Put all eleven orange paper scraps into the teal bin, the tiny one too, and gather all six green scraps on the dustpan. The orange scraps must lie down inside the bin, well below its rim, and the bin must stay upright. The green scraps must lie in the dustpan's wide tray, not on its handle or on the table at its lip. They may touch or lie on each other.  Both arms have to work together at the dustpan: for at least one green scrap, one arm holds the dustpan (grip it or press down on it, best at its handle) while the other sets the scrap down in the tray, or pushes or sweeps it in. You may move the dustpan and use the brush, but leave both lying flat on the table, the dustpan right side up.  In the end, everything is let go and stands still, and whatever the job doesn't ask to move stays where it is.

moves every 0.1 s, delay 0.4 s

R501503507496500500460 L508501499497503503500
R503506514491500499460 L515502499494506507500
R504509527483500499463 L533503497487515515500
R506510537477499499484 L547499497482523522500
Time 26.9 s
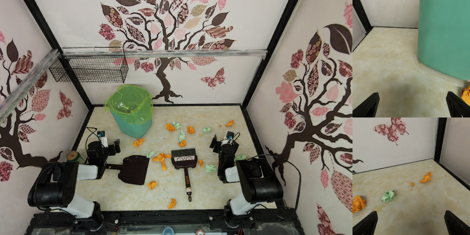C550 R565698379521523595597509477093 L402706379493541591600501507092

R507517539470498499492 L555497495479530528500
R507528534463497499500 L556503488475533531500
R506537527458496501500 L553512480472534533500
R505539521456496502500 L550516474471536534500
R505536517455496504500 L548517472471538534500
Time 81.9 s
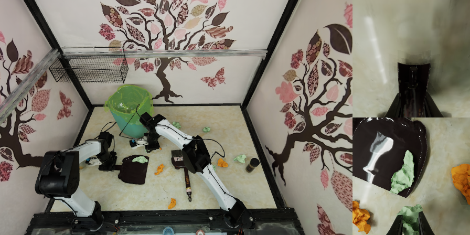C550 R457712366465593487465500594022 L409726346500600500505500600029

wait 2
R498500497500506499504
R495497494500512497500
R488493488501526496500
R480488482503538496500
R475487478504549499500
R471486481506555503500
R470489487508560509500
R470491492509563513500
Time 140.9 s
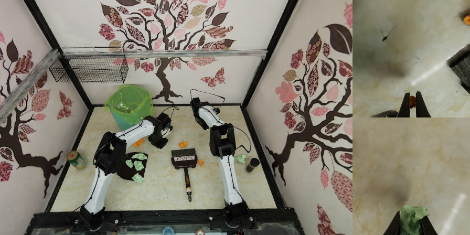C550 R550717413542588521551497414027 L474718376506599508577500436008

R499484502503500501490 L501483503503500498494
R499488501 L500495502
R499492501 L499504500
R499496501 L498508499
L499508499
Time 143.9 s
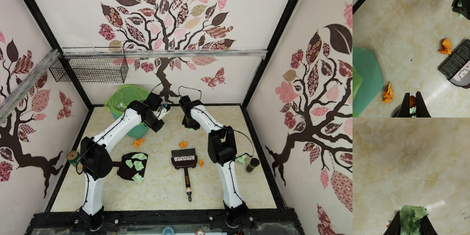C550 R521704400512596525596496472027 L474680388523590537572511431008

R424494466506439517500 L438436543521480497500
R423494466508439519500 L436461542515478500500
R422494465510440520500 L437481542510478503500
R418493464512441523500 L444514538501481506500
R415495463514442525500 L449534533495484509500
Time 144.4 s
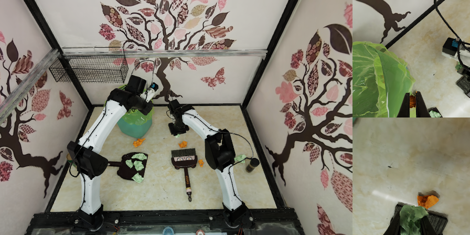C550 R495702388482597519591509541027 L460655403522576561578523442008

R411500463515443527500 L458544525492488509500
R409507463516445528500 L464542519491490509500
R411523468515451526500 L473536513492493508500
R415535471514457525500 L479534510493494507500
R433545479509469519500 L484535504492495505500
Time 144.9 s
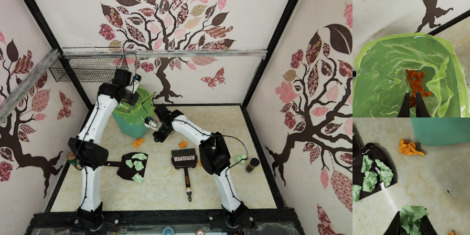C550 R468698375452587508541514590027 L438659418502575566588530463008

R448548486506480514500 L488536501491495504500
R464542493503488510500 L489541499490494503500
R471535496501492508500 L489545497488492502500
R478525497500494507500 L490544495489491501500
R482520495500495507500 L490542493489490500500
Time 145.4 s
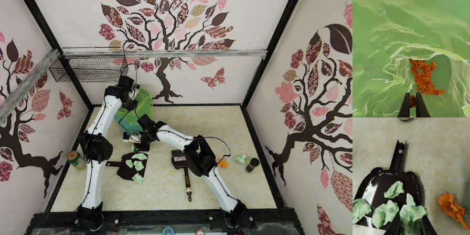C550 R439707365433574492490503600027 L430678421491585552588532464008

R486517492499495505500 L492539492490491500500
R489516491498495504500 L493539492490492499500
R493519490496495503500 L495533493491493499500
R494519491496495502500 L496527493492494498500
R494519491496495502514 L497513496496496498500
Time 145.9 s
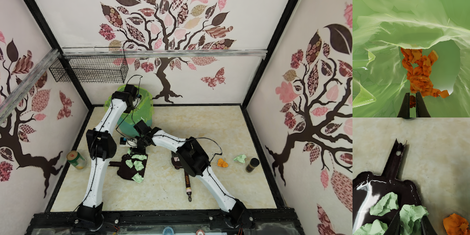C550 R432715365430571492486498599027 L428698419486593535589527464008

R494519491496495502514 L498499499500497498500
R495517492497496502510 L498492501502497499500
R496508494498497502500 L498492502502498499500
R497500496 L497492502502498499500
R499498498 L498492502
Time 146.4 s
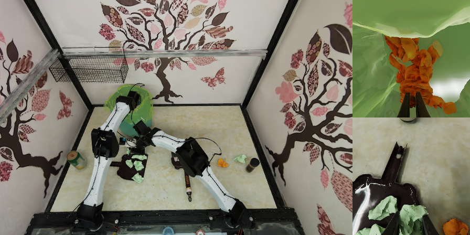C550 R431716365429570491485498599035 L427711416485596523591522466008

R503496500 L498492502502498499522
R506493501 L498492501502498500522
R512482502 L498492501502499500514
R517470504 L499492501
R525461500 L500493501
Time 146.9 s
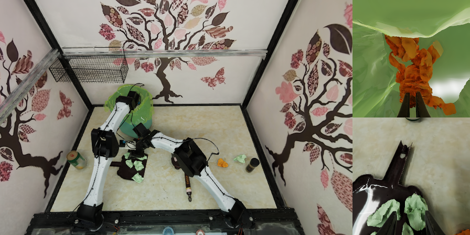C550 R429719363428568487482500598040 L427711416486596523592522467011

R532450497 L500493501
R543446490 L500493501
R549449482 L500493501
R550459477 L500494501
R545466477503501502500 L500497501
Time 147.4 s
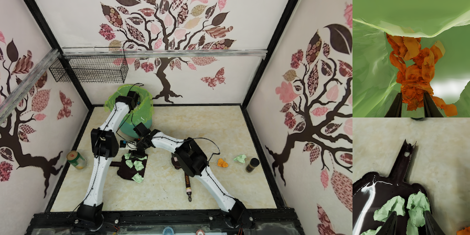C550 R432717361429569484480502598040 L427711416485596523592522468028

R532474485503501502500
R524480491503501502500 L500502500
R513483499503502502500 L500502500
R510487502502502502500 L500502500
R507487504502502501500 L500502500
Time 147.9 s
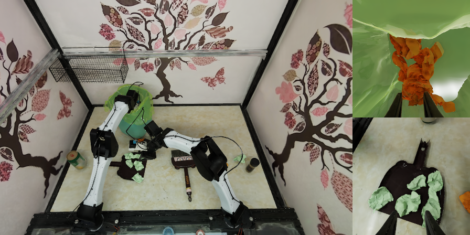C550 R449704352430569484480503598040 L427709416486596525592522468028

R507487504502502501500 L500502500
R507487504502502501500 L500502500
R507487504502502501500 L500502500
R506488504 L500502500
R504492502 L500502500
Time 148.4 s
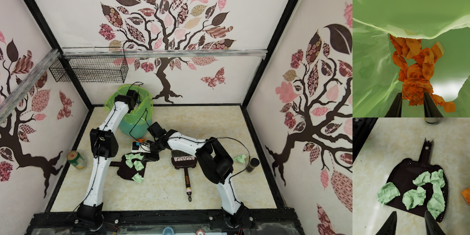C550 R452703350429569484480502598040 L427709416486596525592522469028

R503499500
R502504499
R502505499
R501503499
R501503500
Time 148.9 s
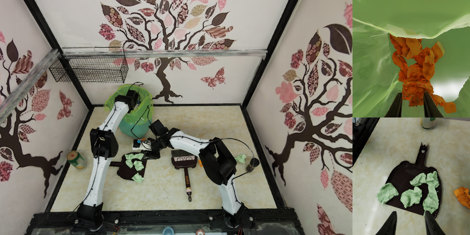C550 R453698351427567487481499598040 L426709416485596525592522469028

R501503500
R500502500
R500502500
R500502501
hold
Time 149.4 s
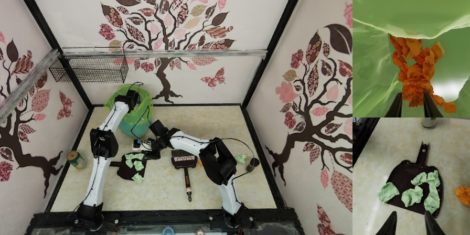C550 R454699351428568486481500598040 L426709416485596525592522469028

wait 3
R505502501497504498540 L500493502502501500500
R511504502494507495540 L499486503504501501500
R526507503486517489526 L499470506508503502500
R539508505479527484506 L499454509511504502500
R550508506474535480500 L502440512516505501500
R555505507473540479500 L503432513518506501500
R557505506473543478500 L504431510518507500500
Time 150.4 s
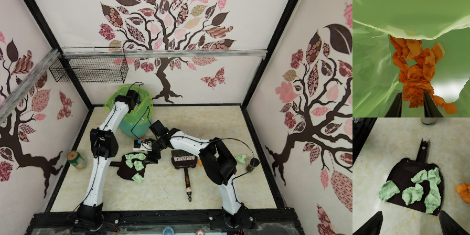C550 R455700351430570487484503599080 L426709416485596525592523468028

R559507504473545477500 L504434510518507500500
R560509502474546476500 L506438509517506500500
R561509501475548476500 L507440507517506499500
R562509501478549476500 L508437506518507497500
R563508501480550476500 L511431505520508495500
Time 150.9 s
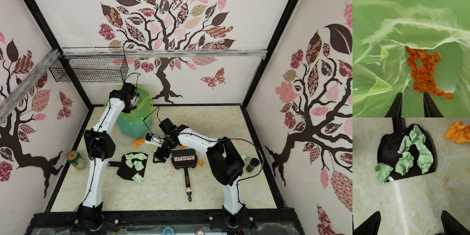C550 R474704354444582492529529591084 L426691420486590541590529467028

R564507501482550476500 L519425504521509491528
R565507500484551476500 L526425503522510488528
R566507500486551476500 L540430498521512486515
R567506499488552475500 L553432492520515485500
R567505499491552475500 L567446485516520488500
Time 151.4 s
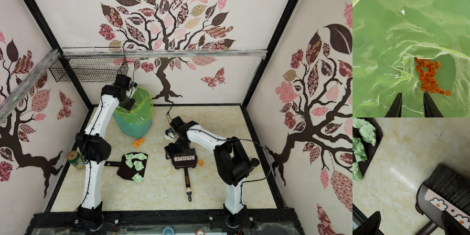C550 R496707357466594495581532550084 L427670421490581557588534467035

R567504498493552474500 L574460482512524492500
R568503497495552474500 L577485478506528499500
R569502498497552473500 L578502476503530505500
R570502497499552472500 L574521474499529508500
R570503496501552471500 L571529472497528508500
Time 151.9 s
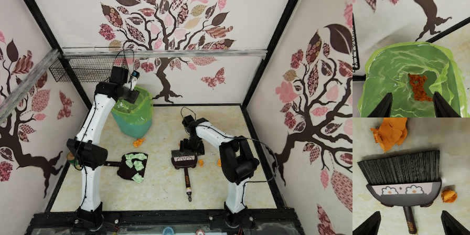C550 R519710359490599495599510488084 L442650417509569572586531460056

R571504495503551470500 L563539473494523505500
R572505495504550469500 L557546476491518502500
R573505495505550468500 L553557477487513500500
R573506494506549468500 L551564479485509499500
R572505494509548467500 L551576480482507499500
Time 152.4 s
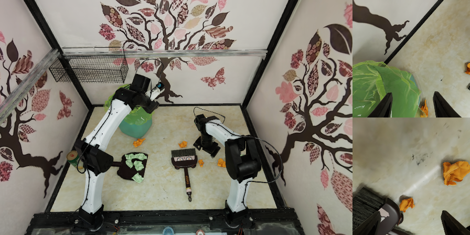C550 R543711362514599493572485432084 L470658405526575561565534432056

R572502495512547466500 L550584478480504499500
R567500495513542467500 L548584477480502498500
R562499496513538468500 L546580476481500497500
R547498497510528473500 L541567479484500495500
R535498498508520478500 L537559482486499495500
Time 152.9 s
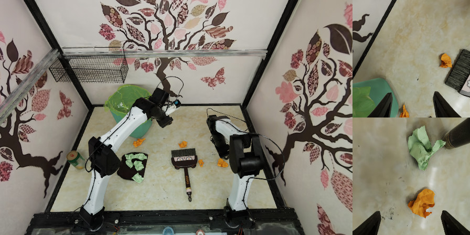C550 R568712362539591487513480403084 L488679394530585543551524417056

R522497500505512485500 L528543487490499495500
R515497500502507489500 L522533491492498495500
R511498499500504492500 L515521494494499496500
R509499499498502493500 L511516497496499497500
R508499499498501494500 L509515497496500497500
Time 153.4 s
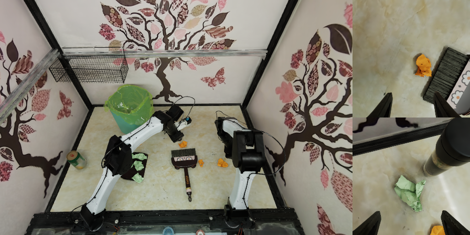C550 R585713361556581480471496404084 L501705385529592525549508413056

R508499498497501494500 L509514497496500498500
R507499497497501495500 L508515496496500498500
R505499497497500497500 L508515496496500498500
R503498497 L507512497497500498500
R501498497 L505507497
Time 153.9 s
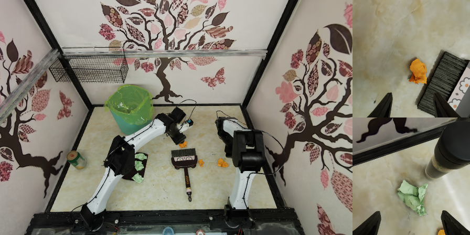C550 R586712362559579480467501406084 L504708385531592523551505414056

R500499498 L503502499
hold
hold
hold
hold
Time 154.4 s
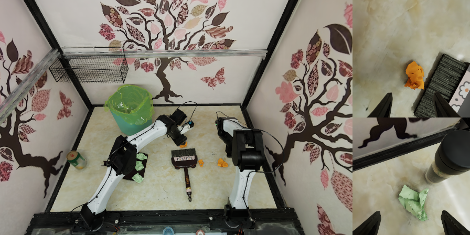C550 R588712362562576478466500406084 L505711384532592520551501414056

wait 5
R502507498 L502506502
R505513496 L505511504
R510524494 L508522507
R514534493 L512528509
R513535497 L513524510
R511532501 L513517510503500498500
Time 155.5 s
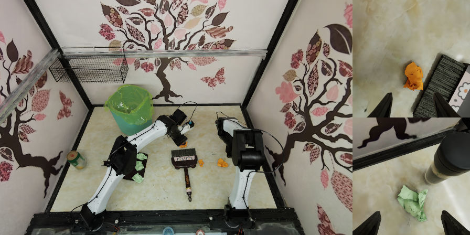C550 R588712361561576478467499406084 L506712384533592520551500414056

R507523504504499499500 L512506509504500497500
R505516505504499499500 L511499509504500497500
R504510503503499499500 L508499506503500498500
R503506502 L506499504
R502504500501499499492 L504499503
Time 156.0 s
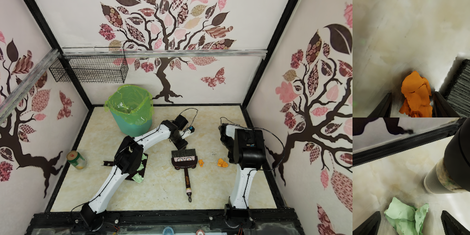C550 R593723358560576475466497406084 L507725385530594517551499414056

R501504500501500499492 L504499502
R501504499500500499495 L503499502
R501503499 L503499502
R501503499 L502499502
R501502499
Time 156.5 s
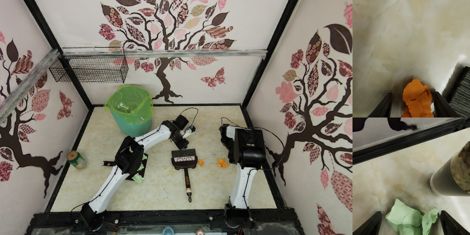C550 R594725359560577478466499406079 L509725386532593519551500414056

R501501499500500499460 L500499501500500501460
R501500500501500499460 L499499500500500501460
R500500500501500499460 L498500499500500501463
R500500500500500500460 L497500498499500501475
R499500500500500500460 L497500498499500501475
